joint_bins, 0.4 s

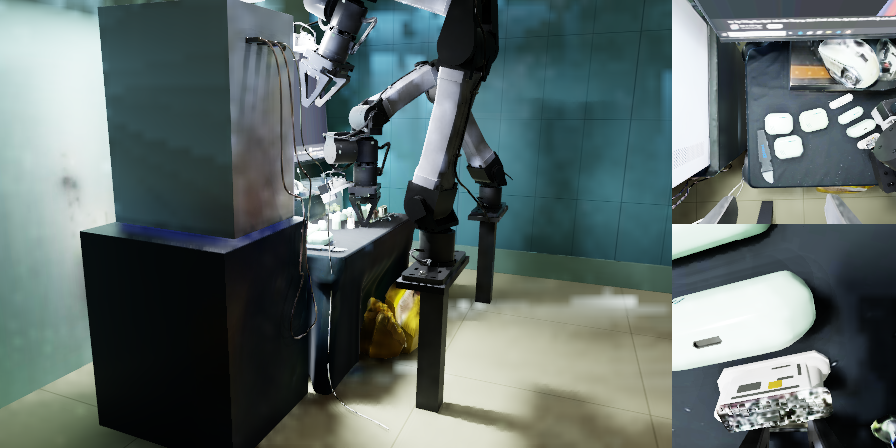R joints 55 126 98 -60 1 42, 242 40 14, 1 1 -100, 21 -98 -1, 24. L joints -16 77 97 -83 -5 -13, 273 247 295, 46 -3 -89, -3 -100 2, 53. Camera -209 1203 270, 40 -89 -21, -91 -41 0

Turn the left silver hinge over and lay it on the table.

126 112 121 128 128 127 59 133 94 73 183 174 139 94
